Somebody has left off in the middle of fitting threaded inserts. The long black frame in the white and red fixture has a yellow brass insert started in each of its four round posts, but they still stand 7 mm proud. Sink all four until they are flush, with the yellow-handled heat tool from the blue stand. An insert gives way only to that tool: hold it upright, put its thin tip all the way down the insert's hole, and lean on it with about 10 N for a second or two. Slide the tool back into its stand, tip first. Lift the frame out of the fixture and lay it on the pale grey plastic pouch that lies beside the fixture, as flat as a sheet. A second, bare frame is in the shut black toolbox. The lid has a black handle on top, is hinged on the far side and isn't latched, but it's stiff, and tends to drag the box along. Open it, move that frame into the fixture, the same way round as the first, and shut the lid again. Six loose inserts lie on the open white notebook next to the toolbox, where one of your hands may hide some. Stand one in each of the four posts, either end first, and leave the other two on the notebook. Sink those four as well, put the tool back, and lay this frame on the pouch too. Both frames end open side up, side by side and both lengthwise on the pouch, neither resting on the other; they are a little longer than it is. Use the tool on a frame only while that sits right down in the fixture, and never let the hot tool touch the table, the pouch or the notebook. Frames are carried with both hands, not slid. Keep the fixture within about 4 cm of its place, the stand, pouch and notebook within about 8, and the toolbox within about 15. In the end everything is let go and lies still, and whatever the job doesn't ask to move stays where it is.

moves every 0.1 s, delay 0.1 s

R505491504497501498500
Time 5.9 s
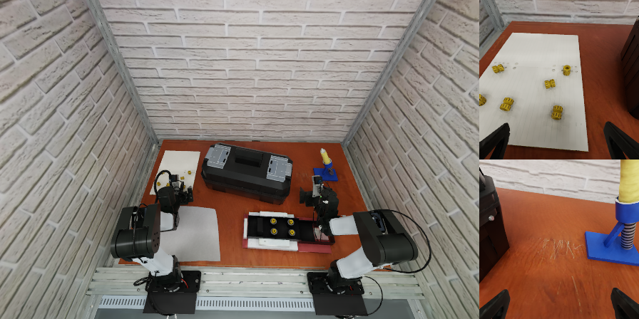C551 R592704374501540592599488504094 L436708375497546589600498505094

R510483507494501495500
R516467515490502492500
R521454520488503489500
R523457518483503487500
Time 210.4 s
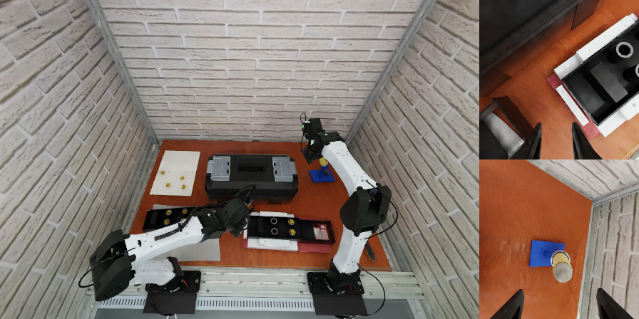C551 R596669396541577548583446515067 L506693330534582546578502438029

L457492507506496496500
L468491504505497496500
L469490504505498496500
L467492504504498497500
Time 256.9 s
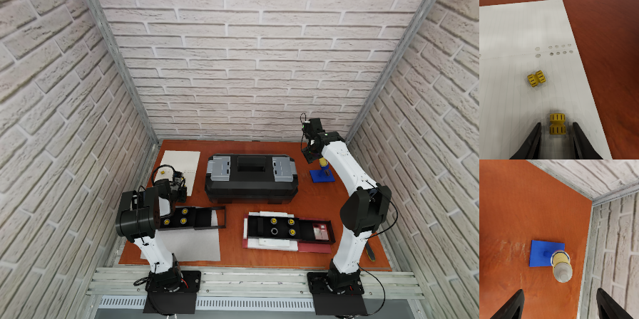C551 R596669396541577548583446515067 L435720382513561578599500483030

L500502499499500499479
L500502499499500499479
L501502499499500499489
L501502498499500499495
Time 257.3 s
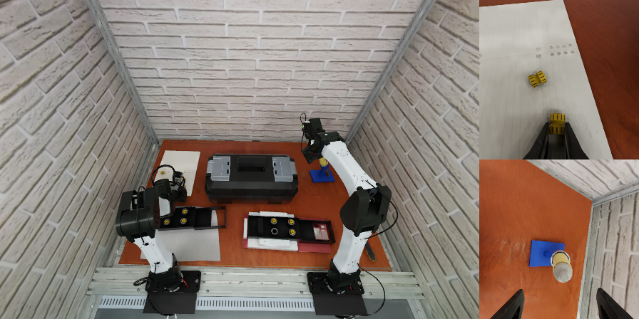C551 R596669396541577548583446515067 L435720382513561578599500484015

L501502498499500499495
L501502499499500500495
L501502499499500500504
L501502498
L501502498
L501502499
L501502499
L501502499
L501502499
L500502499
L500502499
L500502499
L500502499
L500502499
L500501499
L500501499
L500501499
L500501499
hold
hold
L500501499
L500501499
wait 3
L500486499500504503500
L501471499500507506500
L505460491501512511500
L508451486504517515500
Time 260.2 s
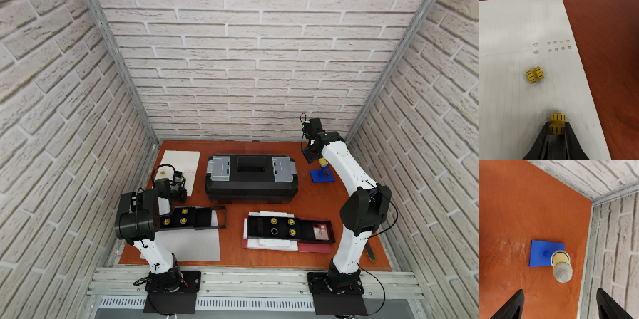C551 R596669396541577548583446515067 L436719379514566574598501481015

L512449483509520519500
L516455478510523521500
L519465471508524521500
L520470468507524521500
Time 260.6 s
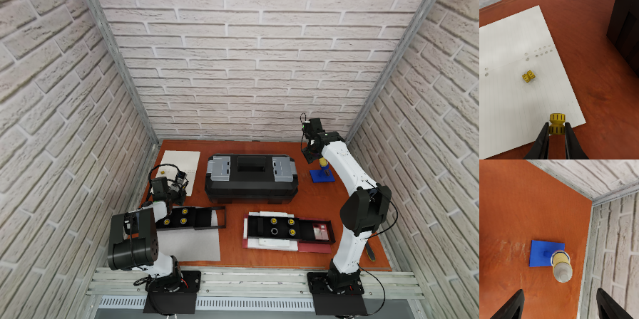C551 R596669396541577548583446515067 L439708371516568572592516465015

L519469468508524521500
L519468469509524521500
L519470470509524522500
L520473471508523522500
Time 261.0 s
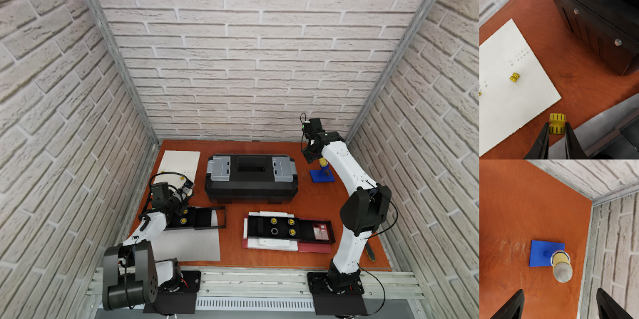C551 R596669396541577548583446515067 L447701357520570569574535443015

L521476472507522522500
L521478473507521522500
L521480475507521522500
L521481477507520522500
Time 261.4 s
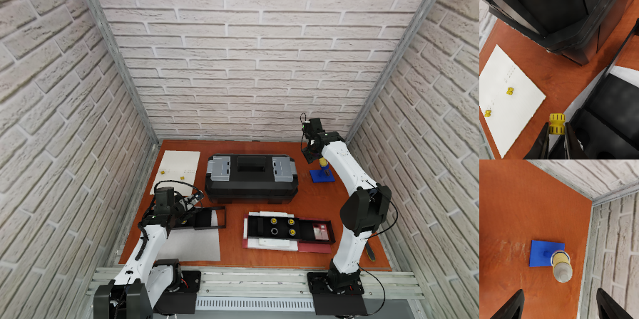C551 R596669396541577548583446515067 L454697348522572565553547430015

L523481480507519521500
L524479484508518521500
L525476490510517520500
L526473496512515518500
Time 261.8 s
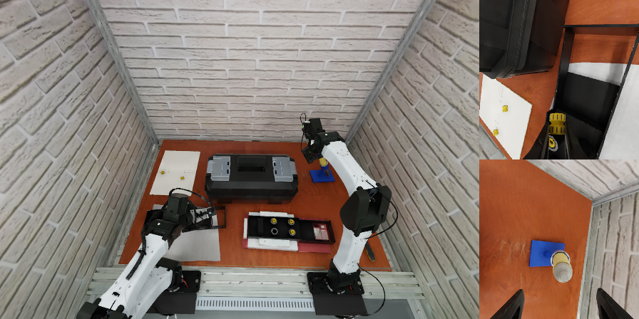C551 R596669396541577548583446515067 L465697336522579557517554418015

L528473500513514516500
L530473502513513515500
L534474505513513514500
L538477507512513514500
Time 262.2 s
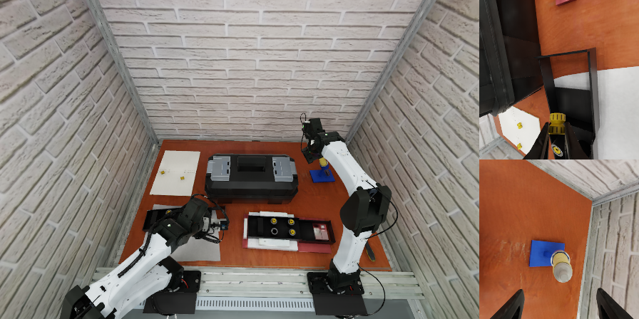C551 R596669396541577548583446515067 L476695330519582555486557419015

L528477511512507508500
L530477512512507506500
L535477511512508506500
L534475511511507502500
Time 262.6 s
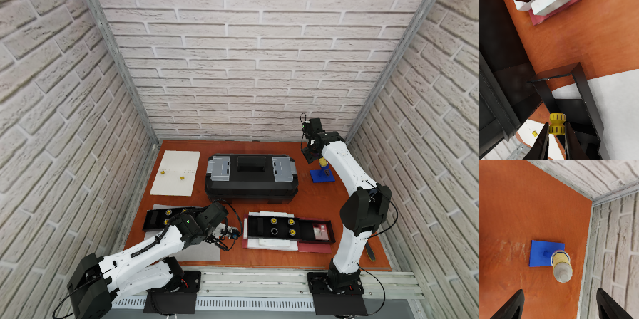C551 R596669396541577548583446515067 L483697329512584553467554423015

L539477510510509503500
L540478509510511504500
L536479509509509503500
L540480507508511504500
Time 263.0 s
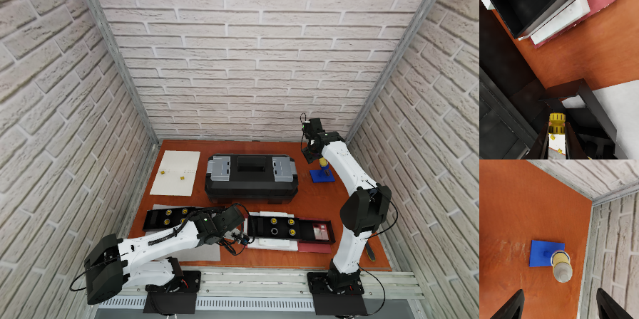C551 R596669396541577548583446515067 L493696328509584554449550430015

L542481506508512505500
L537481507508510503500
L540483505507512504500
L542483504507513506500
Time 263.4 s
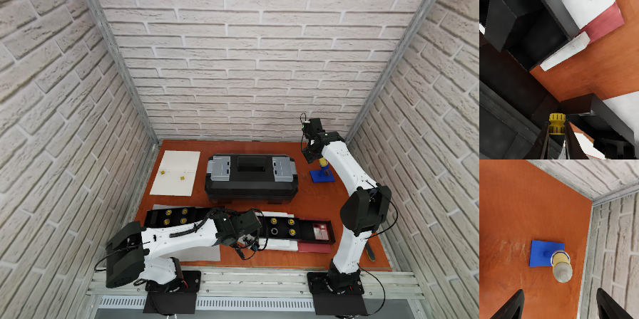C551 R596669396541577548583446515067 L503696326506584554435544439015

L538482506507511504500
L542484503506513505500
L541485502506514507500
L536485504505511504500
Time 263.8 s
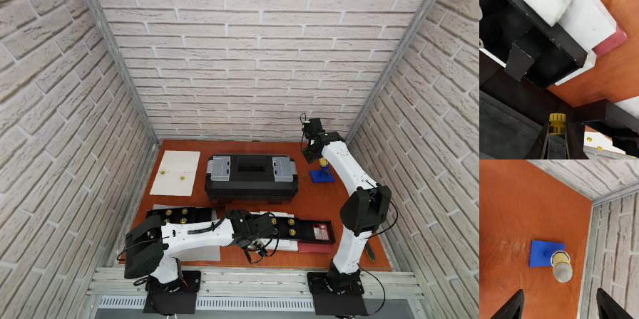C551 R596669396541577548583446515067 L514695325503584555420535451015

L540487502505513505500
L540486501505514508500
L536486503505511506500
L539488500504513507500
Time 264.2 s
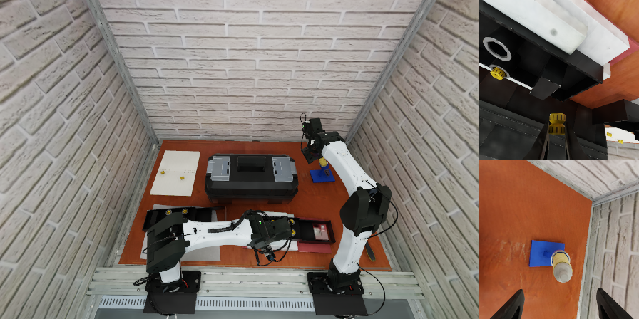C551 R596669396541577548583446515067 L527695323502583555411526463015

L537488500504514509500
L533487502504512507500
L533491501504512507500
L526492501504512507500
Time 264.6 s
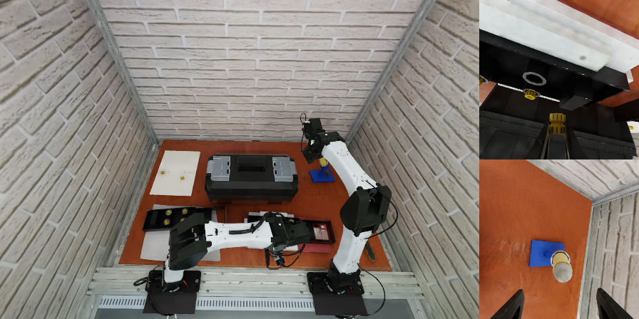C551 R596669396541577548583446515067 L535695322499583556405517474015

L528493502504512507500
L522492503504509504500
L515496504503507503500
L510498505503506502500
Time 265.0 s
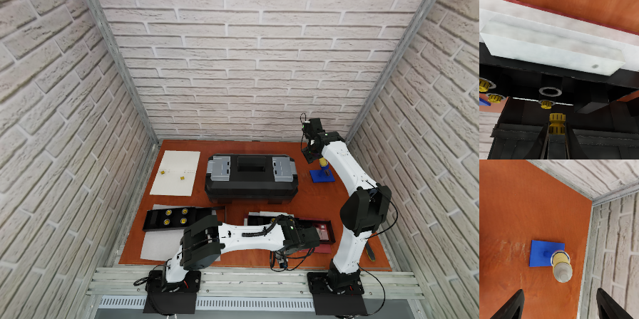C551 R596669396541577548583446515067 L541697321497583556401506486015

L509500506503505501500
L510500506503505499500
L511500505503505499500
L511501505503504498500
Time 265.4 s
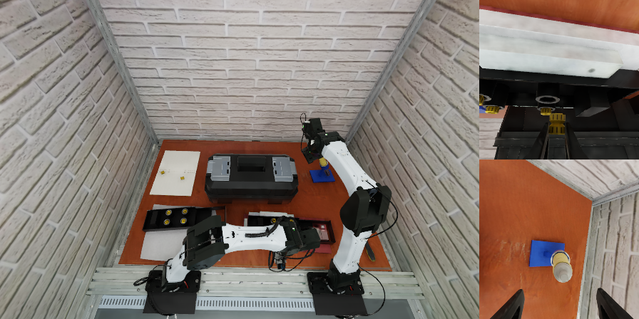C551 R596669396541577548583446515067 L541699321495582556401501490015

L510504505503504499500
L510504505503503498500
L509501505503502497500
L509498505503502496500
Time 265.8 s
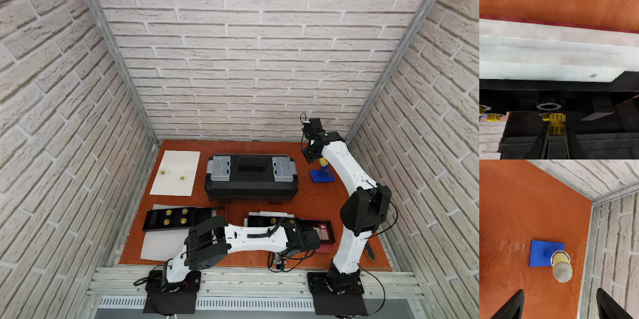C551 R596669396541577548583446515067 L541701321494582557400498493015

L509496505503501496500
L509495505503501496500
L509495505503500495500
L508495504502500496500
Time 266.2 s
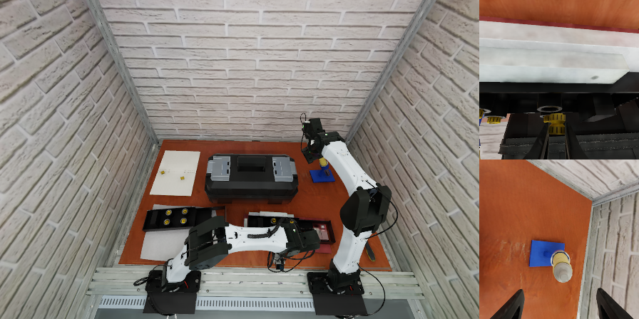C551 R596669396541577548583446515067 L542701321495582557400498494015

L506496503502500497500
L504497502
L503497502
L502497501
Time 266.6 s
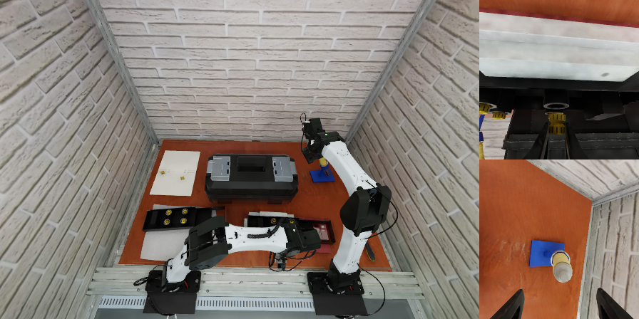C551 R596669396541577548583446515067 L543701322497581559400501494015

L501498500
L501498500
L501498500
L501498500
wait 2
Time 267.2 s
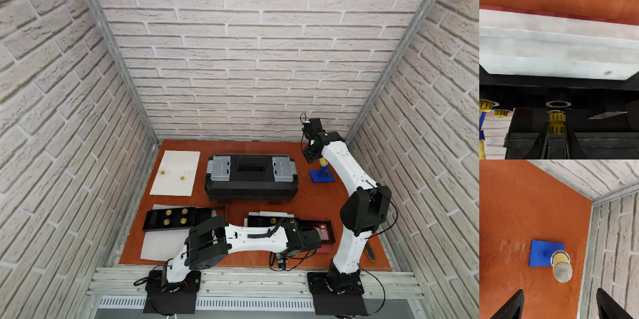C551 R596669396541577548583446515067 L544700322498581559400501494015

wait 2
L498501499
L497502497499501501500
L497504497
L497505497
L497505498
L497505498
L497505498
L497505498
L497505498
L498503498
L499501498
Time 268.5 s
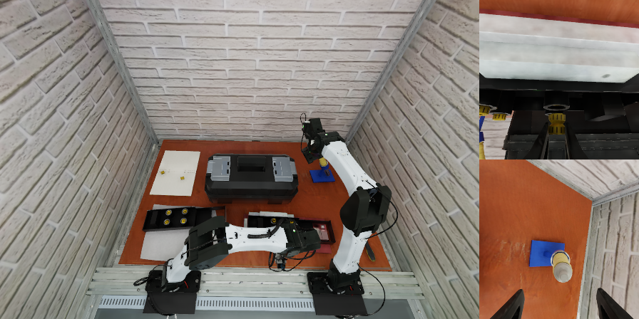C551 R596669396541577548583446515067 L543701322497581559400500495015

hold
hold
hold
L501498499
